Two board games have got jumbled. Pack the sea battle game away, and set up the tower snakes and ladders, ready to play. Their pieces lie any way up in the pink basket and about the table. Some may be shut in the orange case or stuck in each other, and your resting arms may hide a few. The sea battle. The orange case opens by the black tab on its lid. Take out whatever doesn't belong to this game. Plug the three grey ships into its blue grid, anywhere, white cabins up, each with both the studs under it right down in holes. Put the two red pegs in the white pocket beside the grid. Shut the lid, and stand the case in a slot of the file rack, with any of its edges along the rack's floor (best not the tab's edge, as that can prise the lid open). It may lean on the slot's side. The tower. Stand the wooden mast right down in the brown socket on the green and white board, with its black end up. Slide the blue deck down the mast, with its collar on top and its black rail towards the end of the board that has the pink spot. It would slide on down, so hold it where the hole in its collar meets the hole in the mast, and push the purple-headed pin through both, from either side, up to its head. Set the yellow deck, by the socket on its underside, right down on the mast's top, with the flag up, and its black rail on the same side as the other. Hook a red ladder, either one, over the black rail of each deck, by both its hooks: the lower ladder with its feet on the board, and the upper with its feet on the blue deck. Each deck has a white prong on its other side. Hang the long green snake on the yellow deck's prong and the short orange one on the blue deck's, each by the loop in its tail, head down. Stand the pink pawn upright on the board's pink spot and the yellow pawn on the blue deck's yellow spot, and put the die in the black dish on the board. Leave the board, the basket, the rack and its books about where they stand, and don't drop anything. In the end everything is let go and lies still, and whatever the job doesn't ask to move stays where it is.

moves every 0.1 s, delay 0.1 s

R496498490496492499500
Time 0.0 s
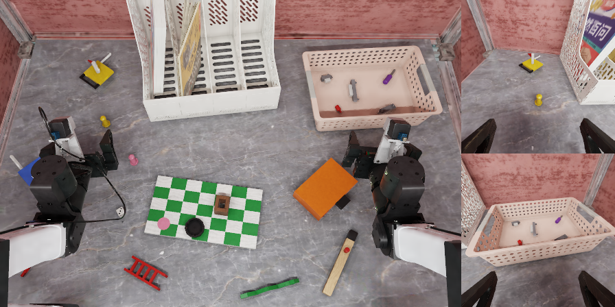C565 R578688348508532594600502491094 L422688348493532595599495509094

R492496481492484497500
R488498461488474495482
R486506446484466493482
R480527433479460492470
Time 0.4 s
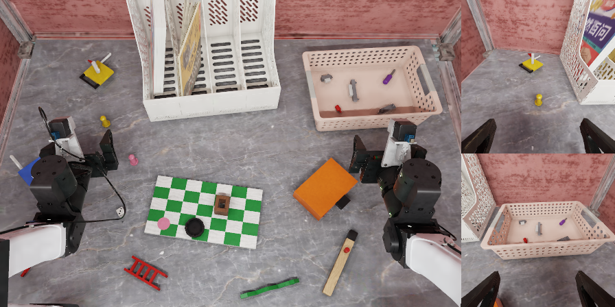C565 R579682341495534594600497507077 L422688348493532595599495509094

R473542427476456492479
R467553428475455493479
R464555430475455495489
R462551443478459497494
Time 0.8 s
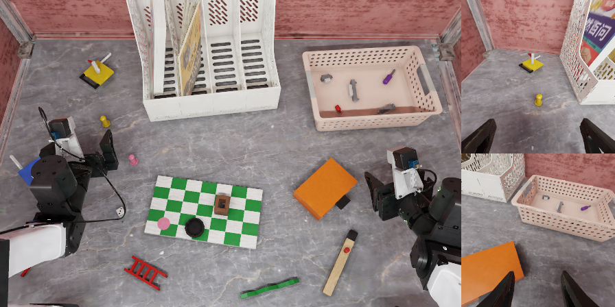C565 R575692323468554578590492542047 L422688348493532595599495509094

R462543456482463499500
R472523473490474500500
R483506486497484501500
R489496494501490501500
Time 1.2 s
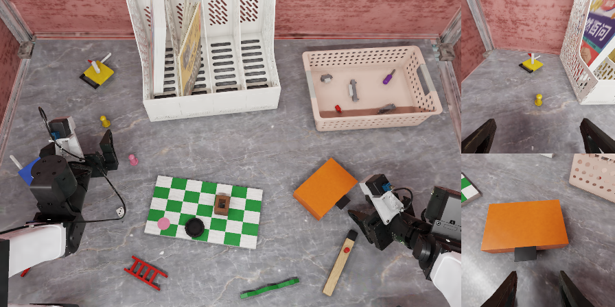C565 R569704312452567557577500564047 L422688348493532595599495509094

R491494497501493502500
R493494498501495503500
R493495498500496503500
R494496499500497503500
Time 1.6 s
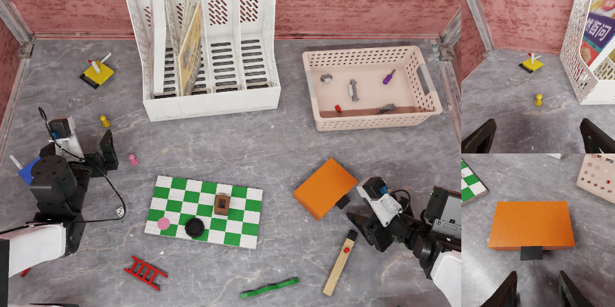C565 R567703312450566556574499568047 L422688348493532595599495509094

R496498499
R498499499
hold
hold
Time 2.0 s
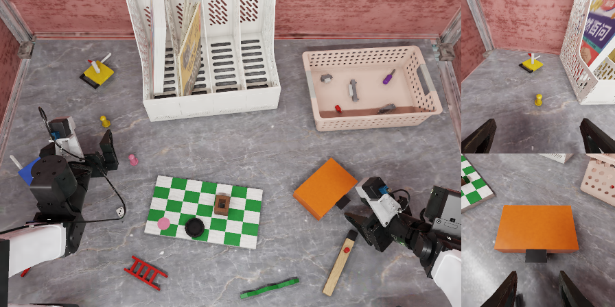C565 R566702312447565555572500569047 L422688348493532595599495509094

hold
hold
R496505506
R490510511501501500500
R488514514
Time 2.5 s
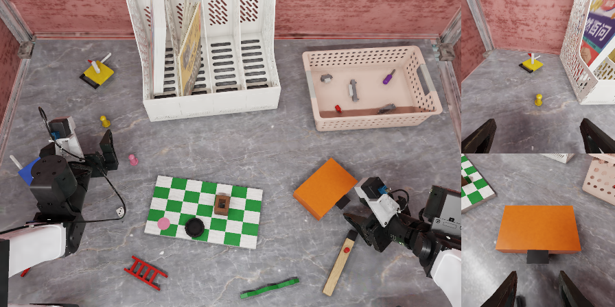C565 R564703312445564553571502571047 L422688348493532595599495509094

R490517514501503499500
R498513510501505498500
R503508507501505498500
R506503505501505498500
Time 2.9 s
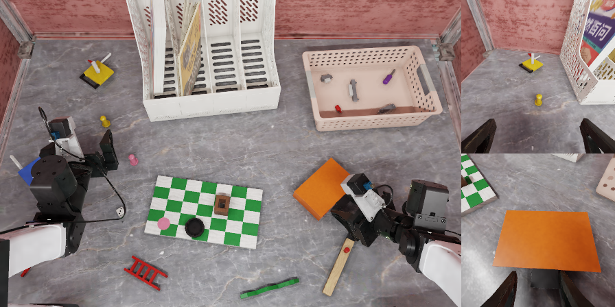C565 R560706315444564553570502571047 L422688348493532594599495509094

R505504503501504498500
R505505501500504498500
R505505501500504498500
R503505499499503498500
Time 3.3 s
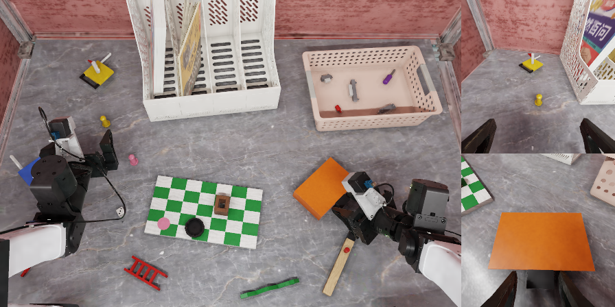C565 R561706316446564555572501570047 L422688348493532594599495509094

R502504499
R501502499
hold
hold
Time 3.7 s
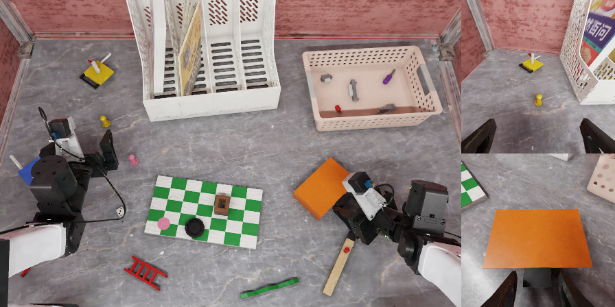C565 R562707316448565556573500568047 L422688348493532594599495509094

hold
hold
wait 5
R499500499500500501460
R499500499500500500460
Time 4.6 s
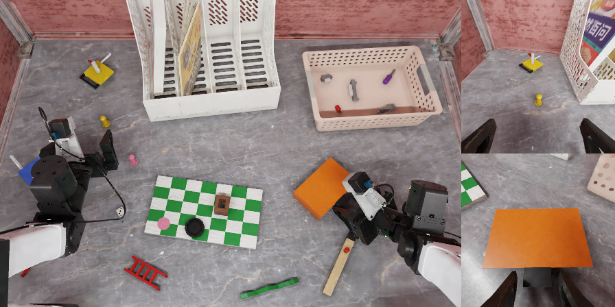C565 R562707316448565555573500568030 L422688348493532594599495509094

R500500499500500500472
R500500499500500500472
R500500499500500500472
hold
hold
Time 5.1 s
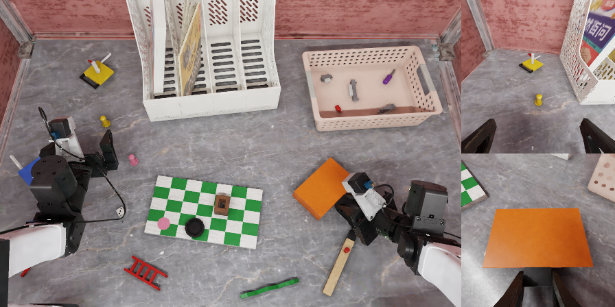C565 R562707316448565555573500568030 L422688348493532594599495509094

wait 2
R500498499497500498490
R500497499493500495490
R500493499490501492490
R501491501487501489490
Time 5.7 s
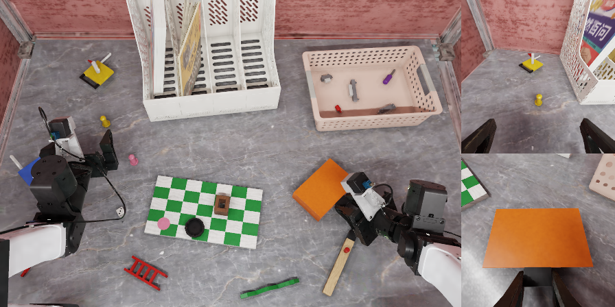C565 R561706316450569553572500569030 L422688348493532594599495509094

R501489501485502487490
R502487502483502485490
R502485502481503483490
R502484503480503481490
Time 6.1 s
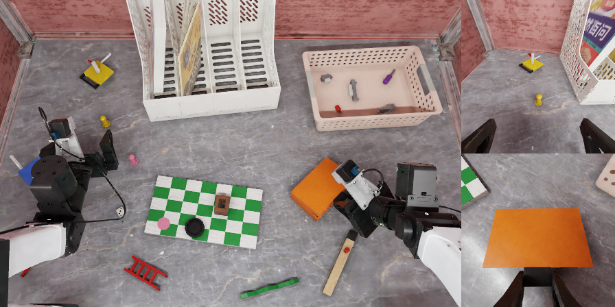C565 R560702316460582541571500570030 L422688348493532594599495509094

R501484505481503481490
R501485505482503482490
R502487505484503484490
R502489506486503486490
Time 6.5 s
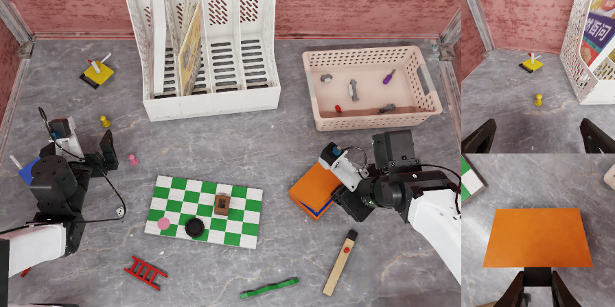C565 R558697318475593525571500571030 L422688348493532594599495509094

R504493504491503490490
R505496502495503493490
R506498500497503496490
R505498501498503497490
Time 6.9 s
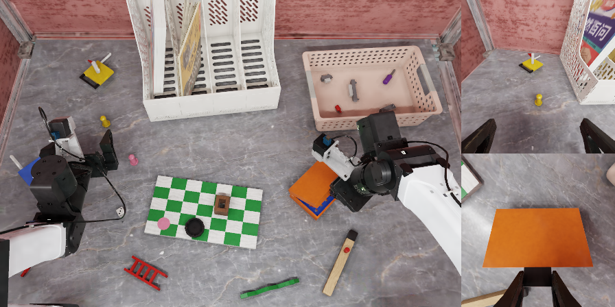C565 R557695319481596519571500570030 L422688348493532594599495509094

R505498502499503498490
R504498502499502498490
R503499502
R502499503
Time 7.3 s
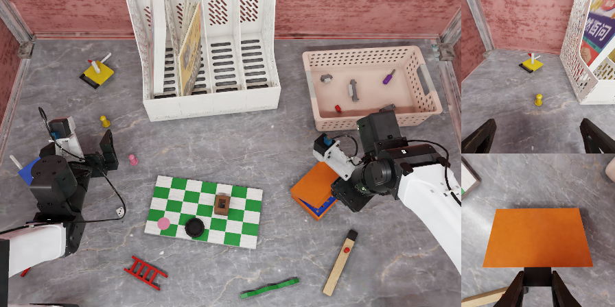C565 R558695319483597518572500569030 L422688348493532594599495509094

R501500503
R501500502
hold
hold
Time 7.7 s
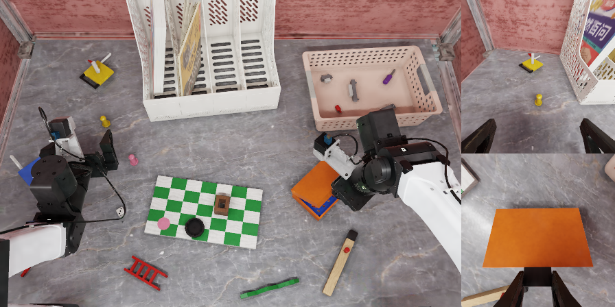C565 R558695319483597518572500569030 L422688348493532594599495509094

hold
R500500501500500500514
R500500500500500500514
R500500500500500500513
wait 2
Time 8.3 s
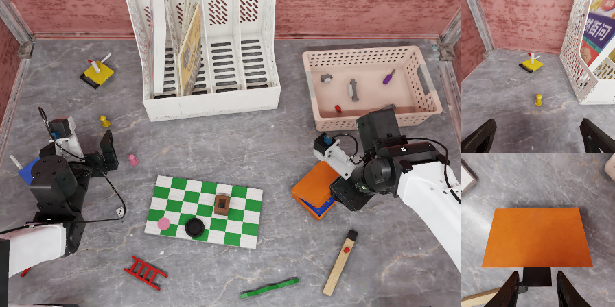C565 R558695319484597518572500569042 L422688348493532594599495509094

hold
R498498502507499507500
R496496503513498514500
R496496503521498521500
R494493504527497526500
R491491508532496528500
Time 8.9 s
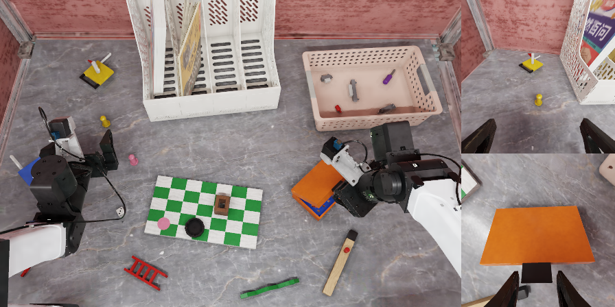C565 R560696317471591530575502567042 L422688348493532594599495509094

R489488512534495529500
R489486514535494527500
R489483514535494526500
R489481513532494522500
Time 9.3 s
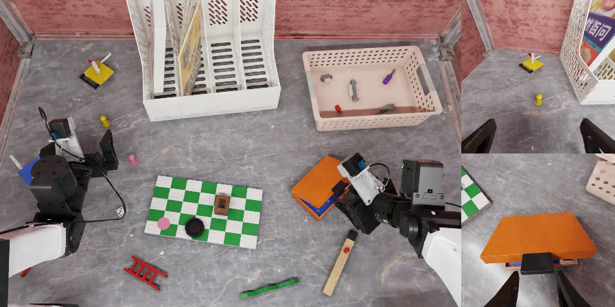C565 R560699317451571551575505566042 L422688348493532594599495509094

R489479513529494518500
R490479512524495515500
R492483509520495512500
R494487506514496509500
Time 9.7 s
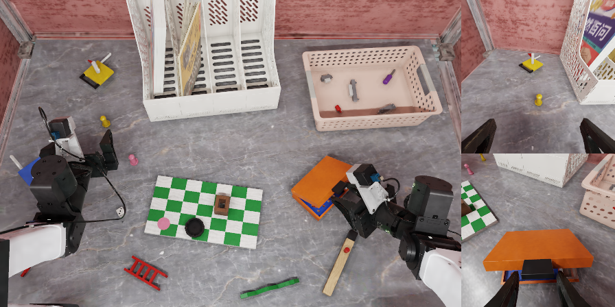C565 R558697319441552562574503568042 L422688348493532594599495509094

R495488504511497506500
R496488502509497503500
R497492500506498502500
R497495498504498502500
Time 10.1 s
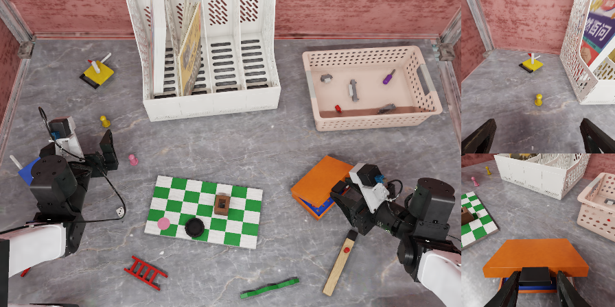C565 R558695321439546564573501569042 L422688348493532594599495509094

R497496497503498502500
R498497497503498502500
R499497499
R499498500
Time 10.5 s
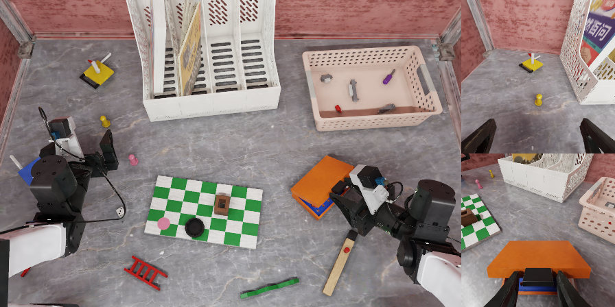C565 R557695320437543564572501570042 L422688348493532594599495509094

hold
hold
hold
hold
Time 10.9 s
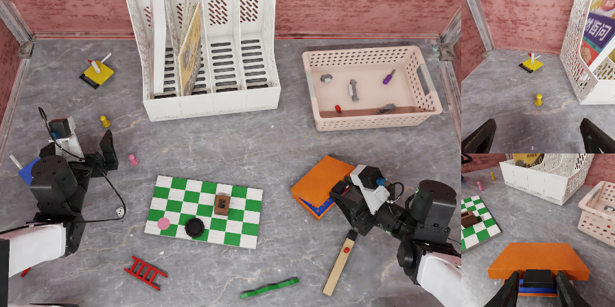C565 R557694320436542565571500570042 L422688348493532594599495509094

R500501499499501500460
R500501499499501499460
R500501499499500499472
R501501500499501499472
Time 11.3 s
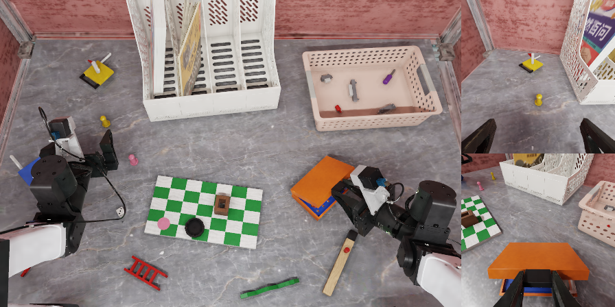C565 R557694320437542565572500570030 L422688348493532594599495509094

R501501501499501500472
R500500501497501498490
R499500502494501495490
R499499503492501493490
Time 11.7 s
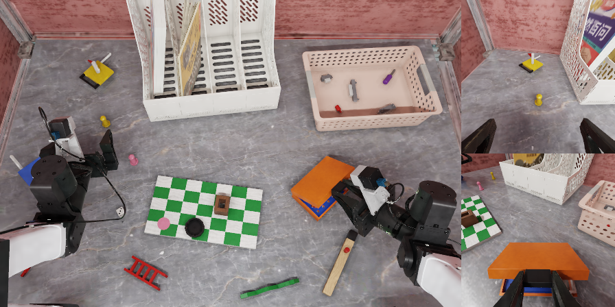C565 R557694320437543565572500570030 L422688347493532594599495509094

R498498504490501492490
R498498505489501491490
R497497505487501489490
R496496506485501486490
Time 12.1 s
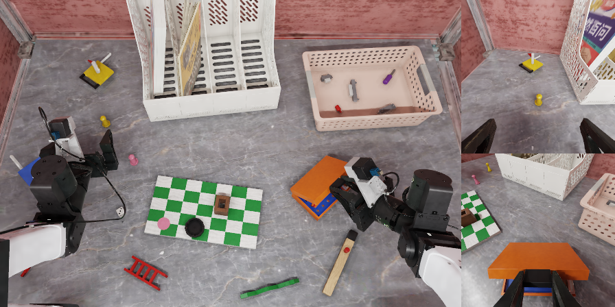C565 R555692322441554560572501569030 L422688347493532594599495509094

R495496507483501484490
R494496508482501483490
R494496509481501482490
R494497509480501481490
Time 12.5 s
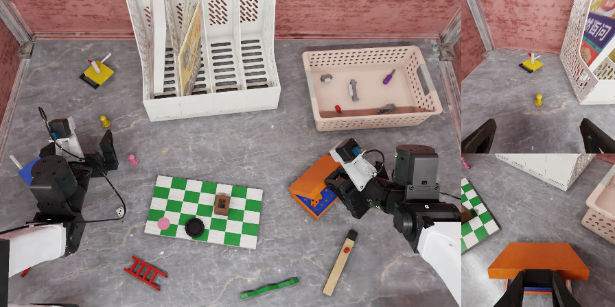C565 R552689325450571549571501570030 L422688347493532594599495509094

R494497509480502480490
R494498509480502480490
R495499508480502480490
R496500507480502481490
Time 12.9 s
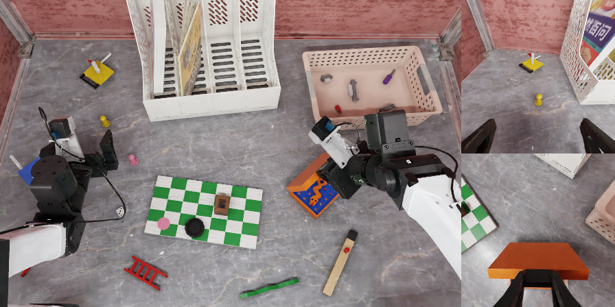C565 R548688330465587534571501570030 L422688347493532594599495509094

R496501506480502481490
R496501505481502481490
R496502504481502481490
R497503502482502482490
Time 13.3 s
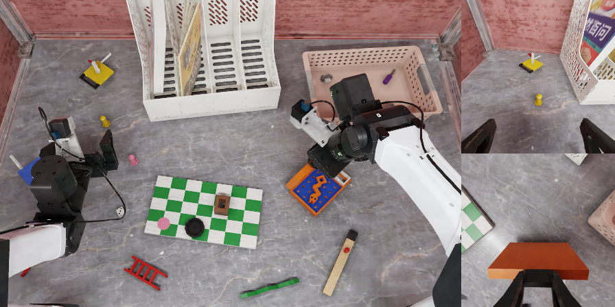C565 R544687335480596518571501570030 L422688347493532594599495509094

R498503501483501483490
R500503499484501485490
R501503498485501486490
R501503497487500487490
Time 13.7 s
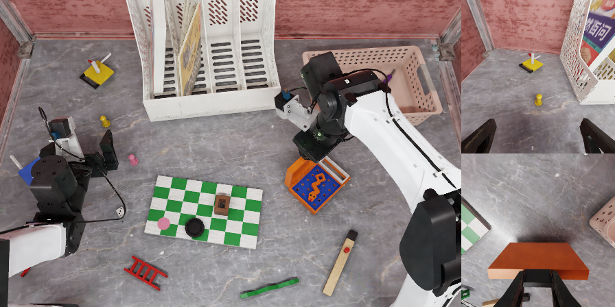C565 R541688339493600506572501569030 L422688347493532594599495509094

R501503496488500488490
R502503494491500491490
R504502492493500493490
R505502491494500495490
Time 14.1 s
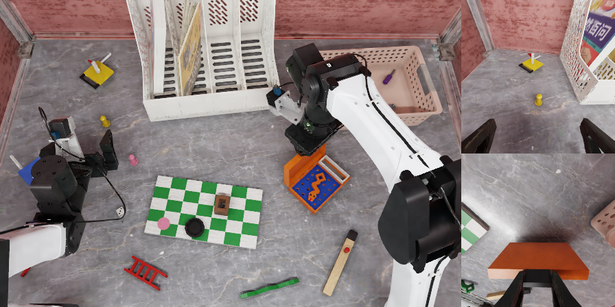C565 R540688339499600499573501569030 L422688347493532594599495509094

R504502492495499496490
R503501494496499496490
R502501495496499497490
R502501496497499497490
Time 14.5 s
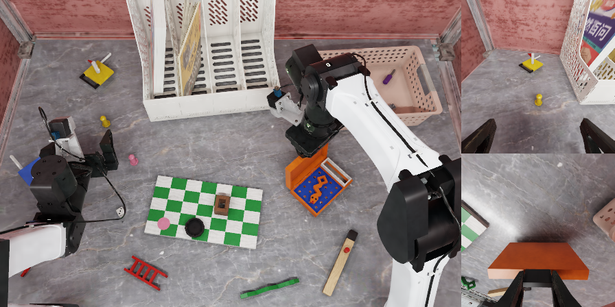C565 R541688338501600497573501569030 L422688347493532594599495509094

R502501496498499498490
R502500497
R501500498
hold
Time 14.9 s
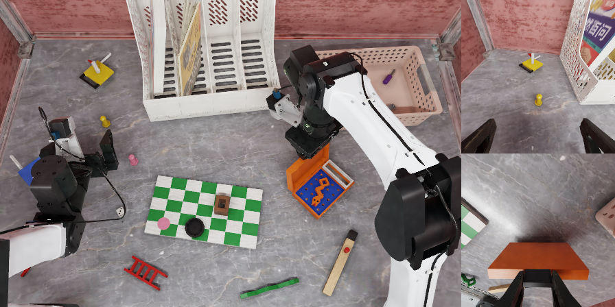C565 R541688337503600495572501569030 L422688347493532594599495509094

hold
hold
R500501501500500500514
R499501501500500500513
R499501501500500500512
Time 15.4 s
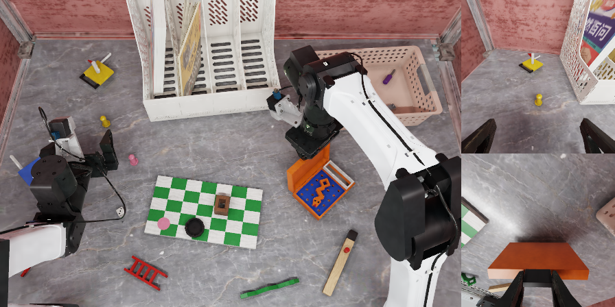C565 R542688337503600494572501569041 L422688347493532594599495509094

R499501501
R499501501
R499501501
R499501501
R499501501
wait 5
R500486501501502500500
R500472501501504500500
R501460495503517500500
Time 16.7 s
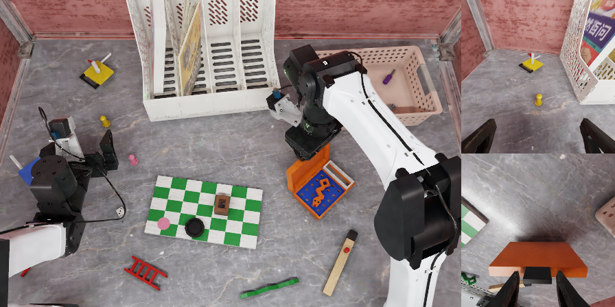C565 R541685339503600496573500568042 L422688347493532594599495509094

R504457485503529500500
R508465473502539499500
R509466469505545500500
R510473468507548500500
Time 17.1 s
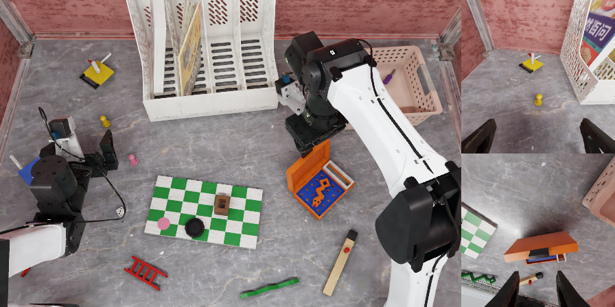C565 R541676336502600500590498544042 L422688347493532594599495509094

R511483468507549500500
R510497473508550500495
R509506478510551500495
R508516481511551501500
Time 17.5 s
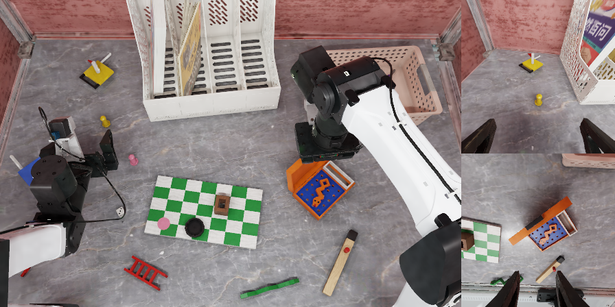C565 R543675324505600502600495500038 L422688347493532594599495509094

R508522485513551501500
R508536488514550501500
R508546490514548501500
R506549496513540500500
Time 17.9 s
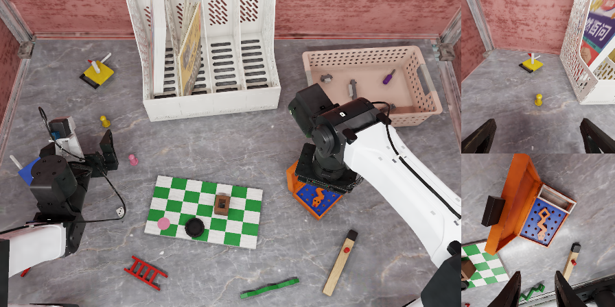C565 R546688315509600504589494455038 L422688347493532594599495509094

R505545502512532501500
R502525510512521501500
R501510511510513501500
R500500511508507501500
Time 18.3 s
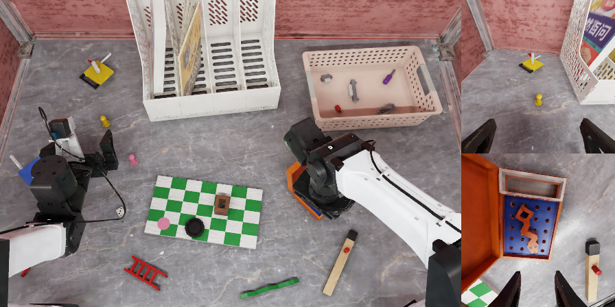C565 R547699314510599508576497435038 L422688347493532594599495509094

R502499506505504499500
R504500502503502499500
R505500500502502498500
R505500499
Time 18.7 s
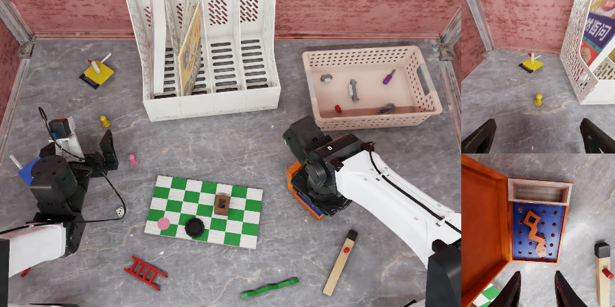C565 R546699316510599511574500432038 L422688347493532594599495509094

R504499499
R503498500
R501498500
R501498500
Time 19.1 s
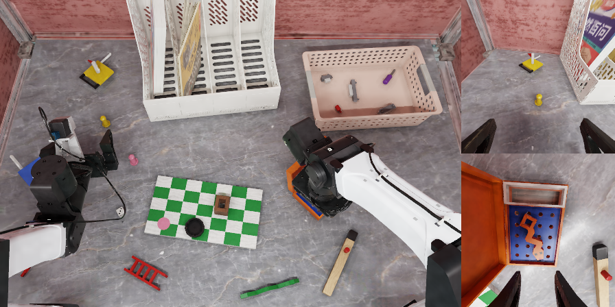C565 R547699316512599511573499432038 L422688347493532594599495509094

R500498500
hold
hold
hold
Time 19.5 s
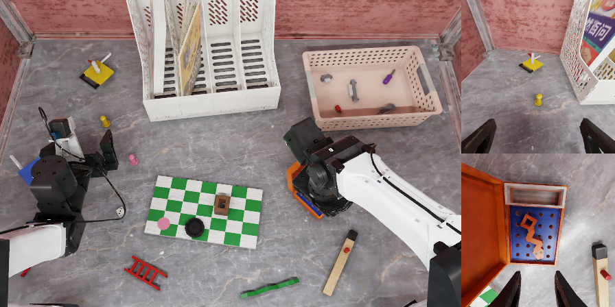C565 R547699316511599512573500432038 L422688347493532594599495509094

hold
R501510502501499500500
R502520504
R502526504
R501527506
R501523507
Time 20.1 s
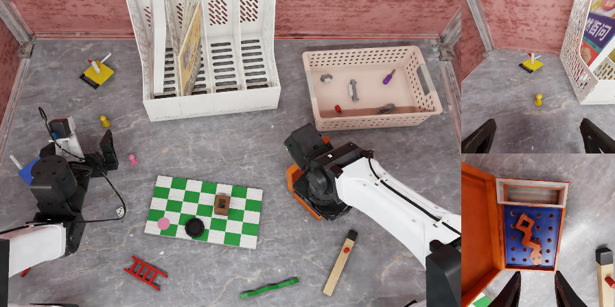C565 R548704315511599513573501432038 L422688347493532594599495509094

R501519507
R502514506
R502512505
R503511502
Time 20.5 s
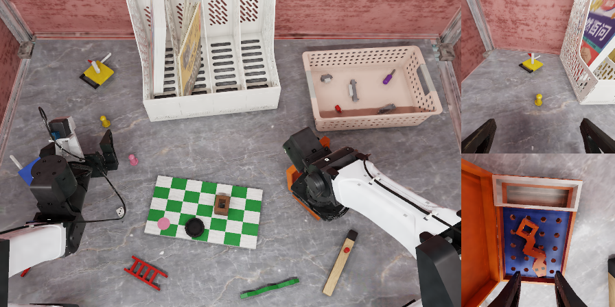C565 R547707317510598514574502432038 L422688347493532594599495509094

R503509501
R503508501
R503508501
R503508500
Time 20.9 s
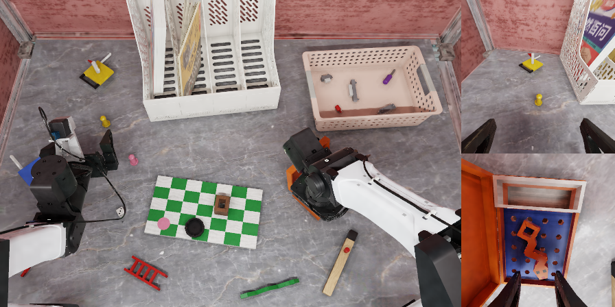C565 R547708317510598514574502432038 L422688347493532594599495509094

R503506500
R502503500
hold
hold
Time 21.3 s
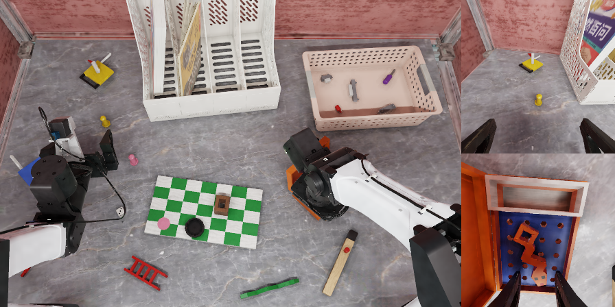C565 R548709317511599513574501433038 L422688347493532594599495509094

hold
hold
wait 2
R500500500499500500463
R500500500499500500463
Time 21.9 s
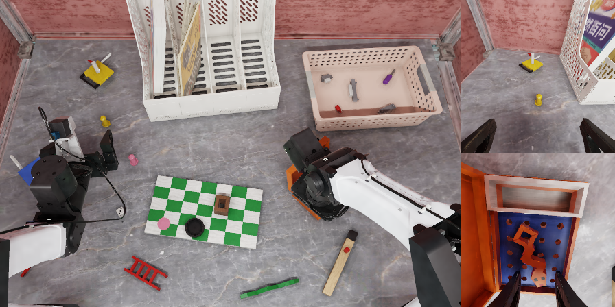C565 R548710317511599513574501433017 L422688347493532594599495509094

R500500500500500501484
R500500499499500500486
R500500499499500500486
R500500499499500500486
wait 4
R500485498
R501471497499501500490
R520459499500511501490
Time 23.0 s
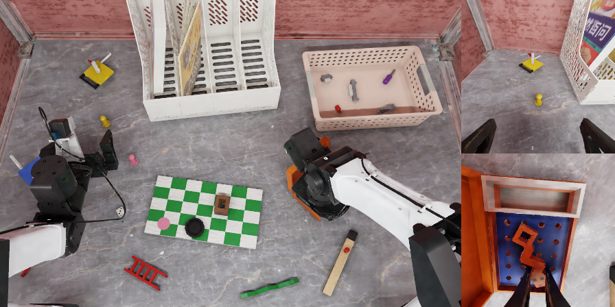C565 R549708316513599510574498433016 L422688347493532594599495509094

R539451502503520502490
R562461500504529502490
R571476497503532502490
R569500495502532502490
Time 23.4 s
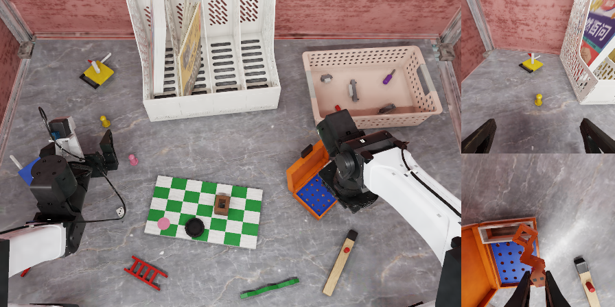C565 R567697318514599509553500416016 L422688347493532594599495509094

R563518493501530501490
R539527495502521501490
R518529502504512501490
R503521508505505501490
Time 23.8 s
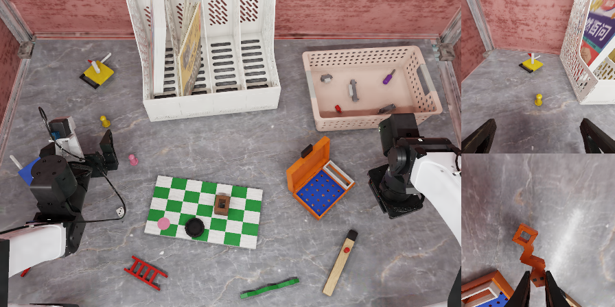C565 R585704313516599500528496404016 L422688347493532594599495509094

R498510510506502501490
R497501512507501501490
R497498510506501501490
R497498507505501501490
